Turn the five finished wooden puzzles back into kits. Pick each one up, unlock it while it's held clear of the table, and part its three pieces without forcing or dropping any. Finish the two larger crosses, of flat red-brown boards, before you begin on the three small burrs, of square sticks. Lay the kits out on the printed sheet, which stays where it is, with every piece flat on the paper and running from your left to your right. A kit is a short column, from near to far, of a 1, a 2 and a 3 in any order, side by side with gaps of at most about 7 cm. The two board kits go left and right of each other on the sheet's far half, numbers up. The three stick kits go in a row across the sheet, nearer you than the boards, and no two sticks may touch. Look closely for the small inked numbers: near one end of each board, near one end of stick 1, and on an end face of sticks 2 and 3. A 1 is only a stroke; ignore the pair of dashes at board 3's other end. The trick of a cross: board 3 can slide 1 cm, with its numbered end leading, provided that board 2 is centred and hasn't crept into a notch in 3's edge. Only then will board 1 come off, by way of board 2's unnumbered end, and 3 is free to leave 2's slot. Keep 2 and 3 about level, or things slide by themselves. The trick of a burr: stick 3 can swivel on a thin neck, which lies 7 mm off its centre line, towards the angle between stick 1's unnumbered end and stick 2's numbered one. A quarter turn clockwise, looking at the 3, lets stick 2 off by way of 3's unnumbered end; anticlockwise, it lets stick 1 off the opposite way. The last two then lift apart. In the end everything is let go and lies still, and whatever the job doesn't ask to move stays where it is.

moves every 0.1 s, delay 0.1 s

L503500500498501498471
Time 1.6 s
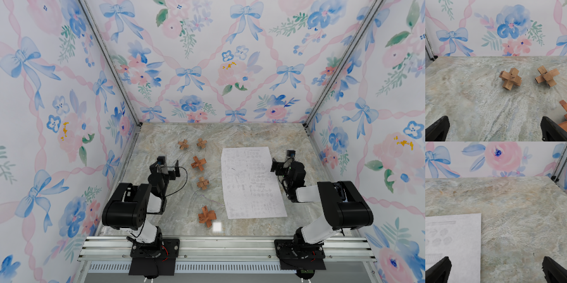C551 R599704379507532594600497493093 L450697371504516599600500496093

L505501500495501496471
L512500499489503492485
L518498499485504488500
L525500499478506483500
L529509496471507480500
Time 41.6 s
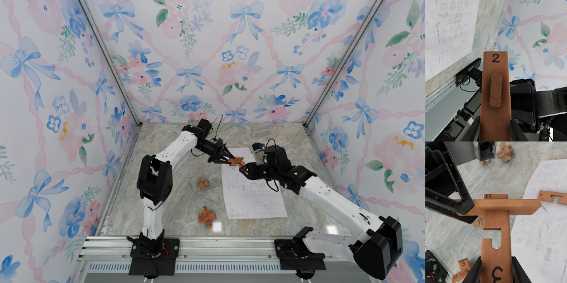C551 R537675346437562547578550538027 L528669354587534465545416529027

L494500510
L494500509
L495501508
L494501509
L494501510
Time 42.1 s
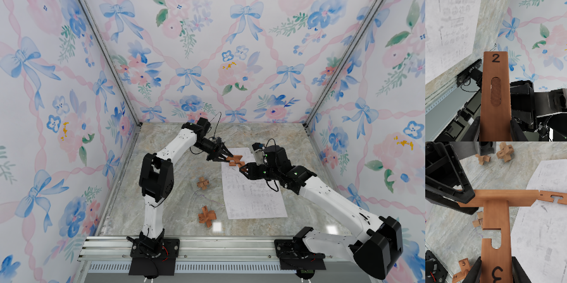C551 R537675346437562547578550538027 L527669357587534465545416529027

L494500509
L494500509
L494501509
L494500508
R503500502 L495500504
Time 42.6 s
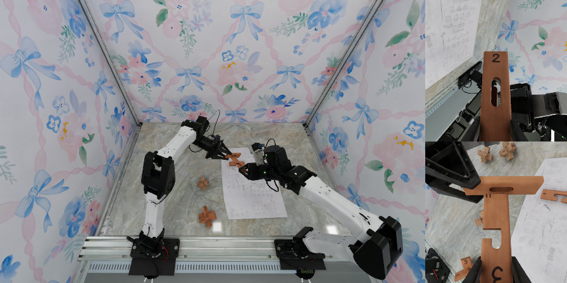C551 R536675345436562545577551538027 L525670360587535466545415528027

R503500503 L496499501
R503500502 L497498499
R503500502 L497499500
R503500502 L497498500
R502500502 L498498500
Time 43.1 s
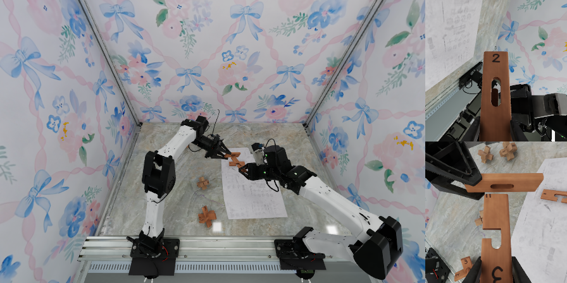C551 R536675345436562545577551539027 L525670361587535466545415528027

R502500501 L498499501
L500499500
hold
hold
hold
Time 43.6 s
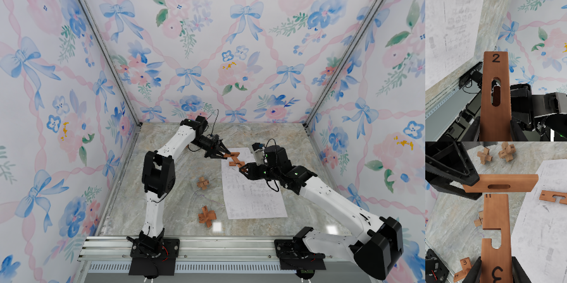C551 R537675345436562546577551538027 L524670361587535466545415528027

hold
hold
hold
hold
hold
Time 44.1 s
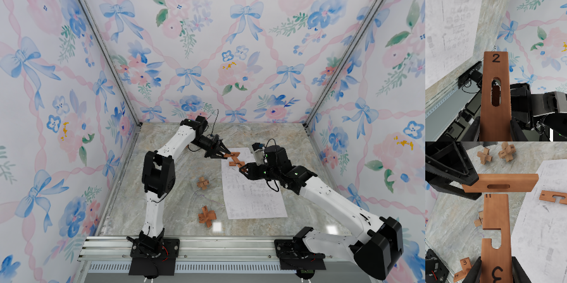C551 R537675345436562546577551538027 L524669361588534466544415529027

L498501503
L496501507501500500490
L496507515508502500490
L495513522516505500490
R501506503502496497490 L499525526530510500490
R502511507504491493490 L503535528542515502490
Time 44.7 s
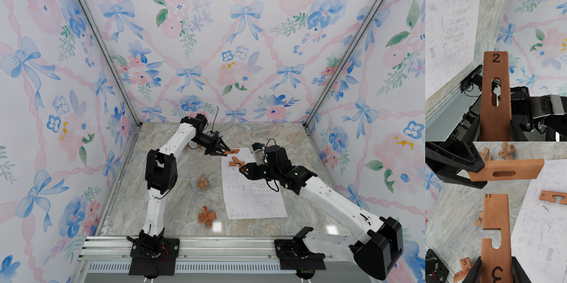C551 R537675345436562546577550539027 L524671367588534467542412520027

R505524514508480486490 L506543528552519503490
R507535520510471481490 L509546530559523504490
R508542523513462479490 L510547532562525504490
R507542522516455480490 L513547534564528505490
R506542520518451484490 L515547535565529506490
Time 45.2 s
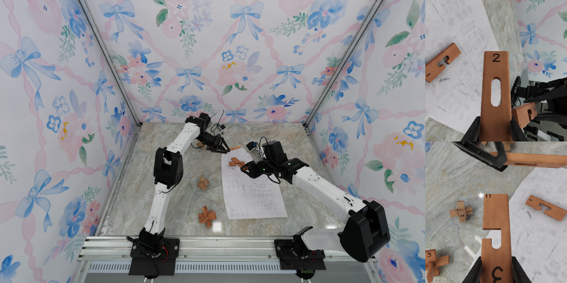C551 R541686353439570537573530562027 L526686377581552473539417459027

R506542520518448487490 L514547538566530507490
R506543519519447491490 L514547540565531508490
R506543519519447495490 L514547542565532509490
R505543514517451500490 L512547540557529510490
R504543511514456503490 L511543536550525510490
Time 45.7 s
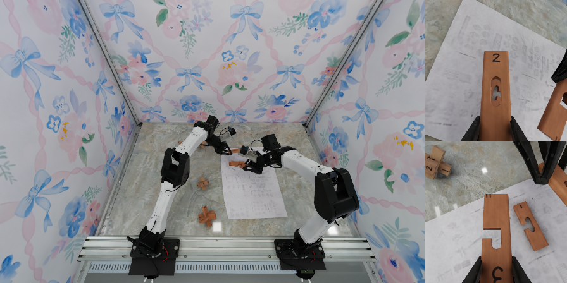C551 R546704366437576517529502596027 L531704388572569489516469406027

R500540502507467504490 L507540528535518509490
R498537496501476504490 L505537521523512508490
R496530491496485504507 L503533513513507507507
R496526490492492504500 L503528509508503505500
R498520489491496503500 L503518506506502504500
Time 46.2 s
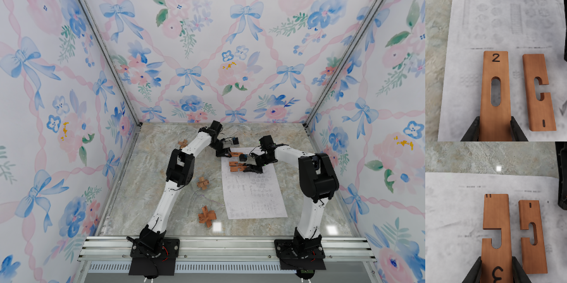C551 R547718370434575504496491600027 L532720394565576498498499400027

R498516489491498503500 L504511506505501503500
R498510490491499503509 L503509504504501503509
R498507491492500503500 L503507504504501503500
R498506491492500503500 L503506503504501503500
R499507490492500503500 L503506502504500503500
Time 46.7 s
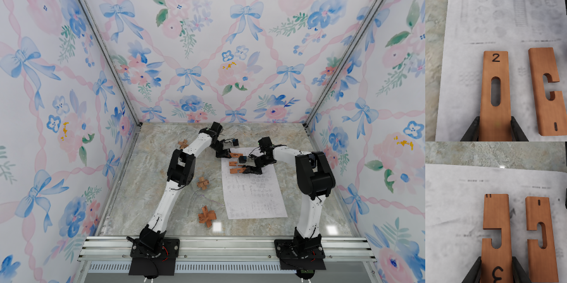C551 R547722370434575501493492600028 L532722395565576498497500400028

R499507490492500503500 L502506501503500503500
R499507490492500503514 L502506501503500503514
R499506491492500503500 L501506500502500502500
R499504493494500502496 L500506499501500502496
R500503494496500501489 L500506497500500502489
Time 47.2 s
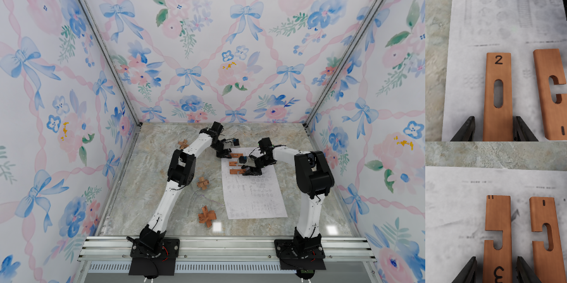C551 R547722369432573498494496600038 L533722396565576500496503400038

R500502496498500500494 L499505498500500502494
R501502498 L497505500
R501502498 L498505499
R501502498 L497505499
R501502498499500499520 L497505499500500503520
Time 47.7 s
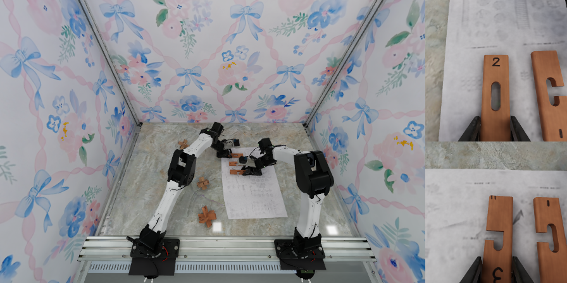C551 R547723368431573497493498600030 L534722396565576500496503400030

R501502498499500499520 L497505499500500503520
R501502499499500499511 L497506497499500503511
R501502499 L496506494497500503500
R501502499 L496506494497500503500
L496506494497500503500
R501496500501500499500 L497499494498500502505
R501490500503500500500 L497492494499500501505
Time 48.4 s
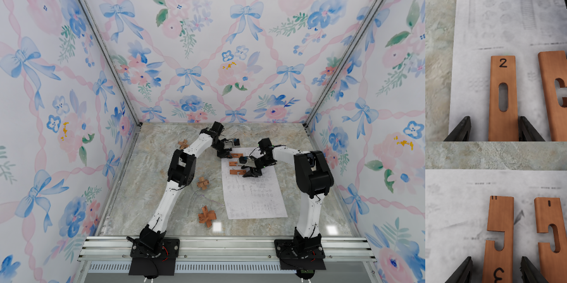C551 R547723368431573496493499600049 L534722398565576503496507400050

R501476501506500501500 L497476493501500500500
R501462501510500501500 L497461494503500498500
R502451501512500502500 L498448497506500496500
R502445504515500503500 L500434504510500493500
R507449504513500502500 L498427509512500491500
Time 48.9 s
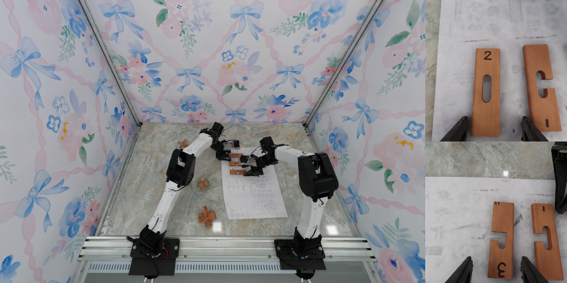C551 R547716367431572499493495600049 L531720393561579500496503400054

R513456502510500502500 L495426511513500491500
R525456501508500501500 L477430513511500492500
R534451502507500501500 L462434514509500493500
R532449503508499502500 L438432516507500493500
R526452501507498502500 L424426517507500492500
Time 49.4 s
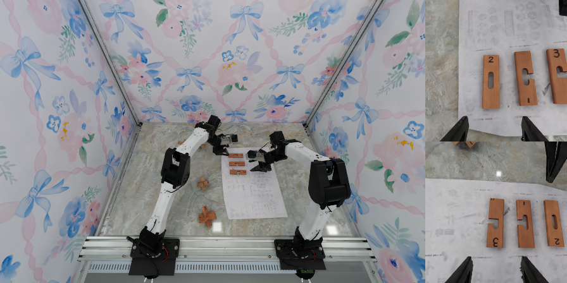C551 R556703368431572506496489599049 L525706393561579503495508400054

R512465496505496503500 L423419509508501491500
R502475495504496503500 L428417499509502490500
R498480496505497503500 L449427490508504490500
R497481499506498503500 L467437489508504490500
R497481501506499503500 L486451492507504490500
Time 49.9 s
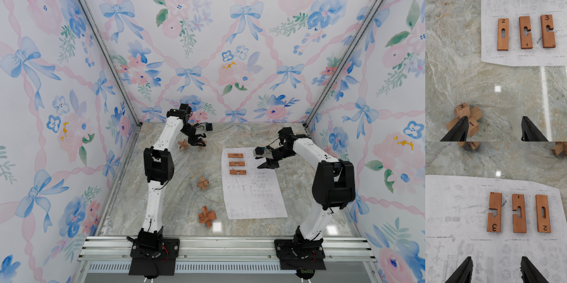C551 R561698367431572505494488599049 L494690397561579507499509400054

R497481502506499502500 L498461496507503491500
R497483502505499502500 L503464500508502491500
R498488502504499501500 L504465503508501491500
R499493502 L504464504509500491500
R499498501 L505465505509500491500
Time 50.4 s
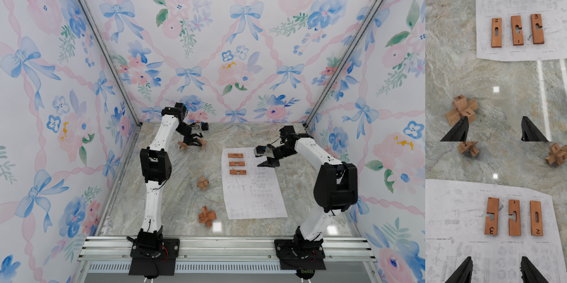C551 R561693367430571507494484598049 L491688395563578504496508400054

L505468504508500492500
L503475505506500494500
L501486505504500496500
L499498503
L497507501
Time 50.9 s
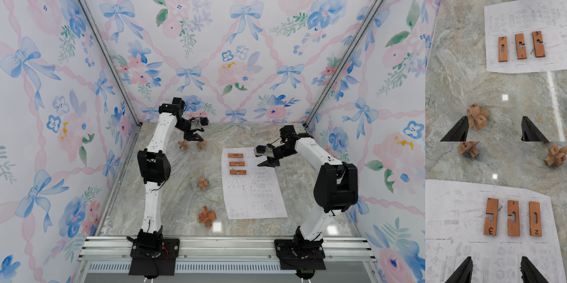C551 R561693368429570507493483598049 L493678396569572510496517402054

L497508500
L498507500
L499506500
L500504500
L500504500
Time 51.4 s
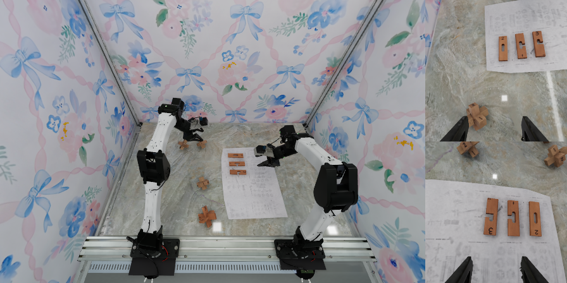C551 R561693368429570507493483598049 L492678396569572509496516401054

L500504500
L500504500
L500504500
L500504500
L500504500
L500504500
L500504500
L500503500
L500502500
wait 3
L500502496498498501500
L500502491496496501500
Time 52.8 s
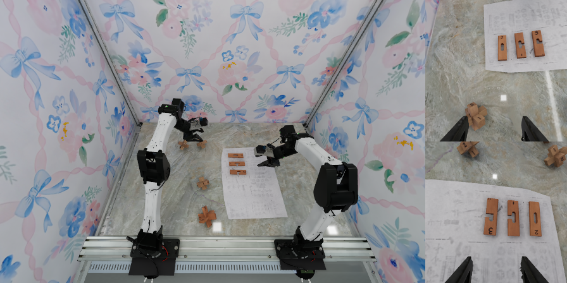C551 R561693368429570507493483598049 L492679396569572508496515401054

L499503474491491501500
L498493460489486501500
L497486444486480501500
L499484439485476500500
L500492433482472501500
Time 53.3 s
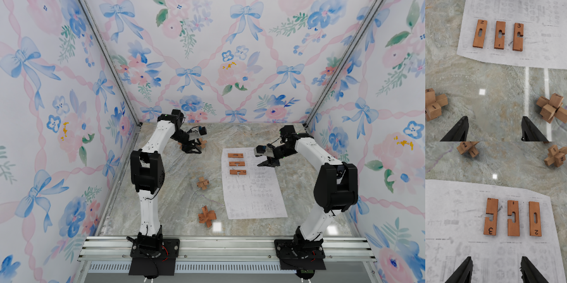C551 R561693368429570507493483598049 L490687379565576501510492401054

L500500431479469501500
L499505431477467502500
L499505431477466502500
L498506432477465502500
L498506431476464502500
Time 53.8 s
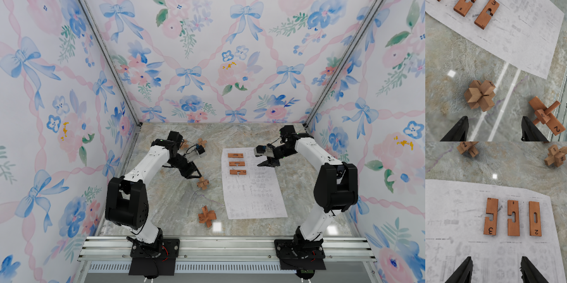C551 R561693368430571507493483598049 L489690345561579498543464417054

L498508430476463503500
L498509430476462503500
L497511432476463503500
L496512436477462502500
L498514452480467502500
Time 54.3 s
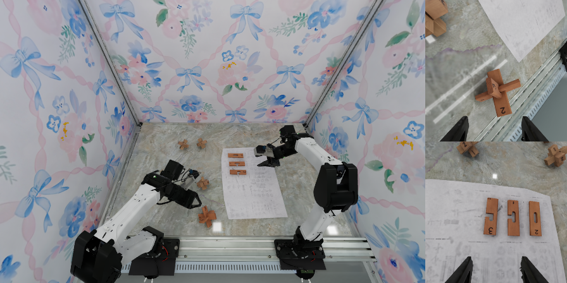C551 R561693368430571507493483598049 L488695312558581497571448453054

L500516465483471502500
L503513486488478502500
L505511499494484501500
L505504508499489500500
L505499509502493499500
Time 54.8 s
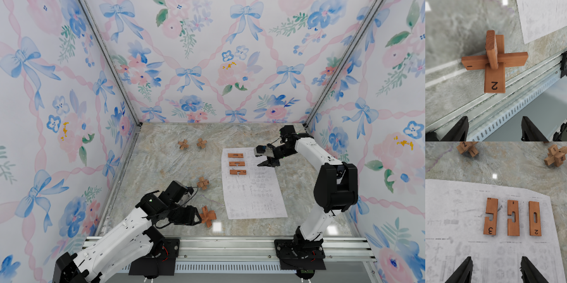C551 R561693368430571508493483598049 L489701299556583496581444481054

L504497508503496499500
L503497506503497499500
L502497505502498499500
L502497505502498499500
L502497504
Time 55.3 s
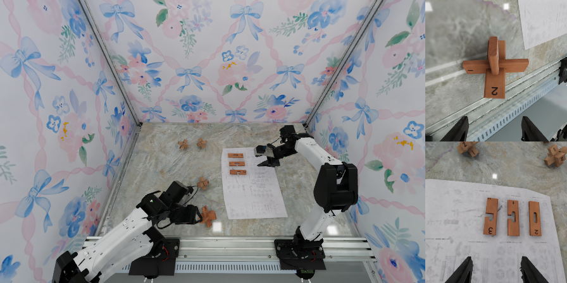C551 R561693368430571508493483598049 L489701300556583498582444485054

L501498503
L501498502
hold
hold
hold
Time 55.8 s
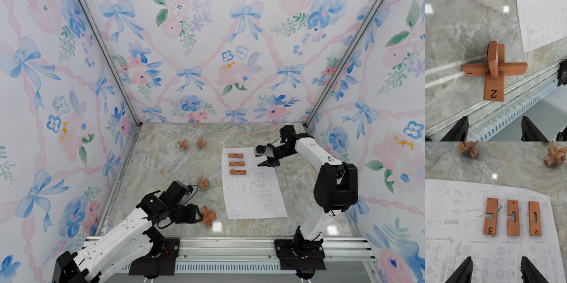C551 R561693368430571508493483598049 L490701301557582500582444485054

hold
L501502500501501499500
L503506500501501498500
L506513500501501497500
L508519499501501497500
L512519500501501497500
L515517502501500497500
L517515505501499497500
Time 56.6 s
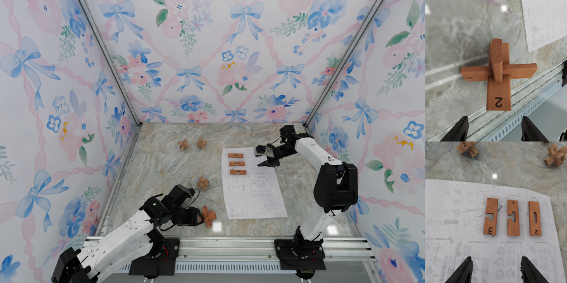C551 R561693368430571508493483598049 L492706300558581499580442483054

L516515506
L513512506
L510508506502498498500
L507504505502498498500
L504503503
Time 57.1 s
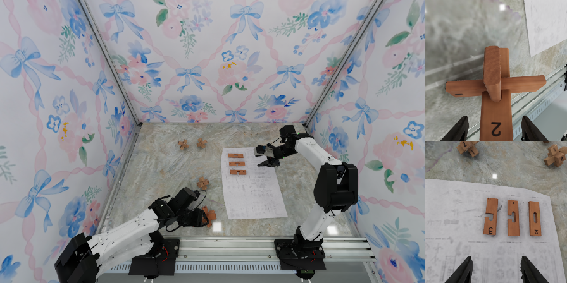C551 R561693368430571508493483598049 L496712300559581499579441483054

L502502502
L500502501
L499503500
L499503500
L499503500
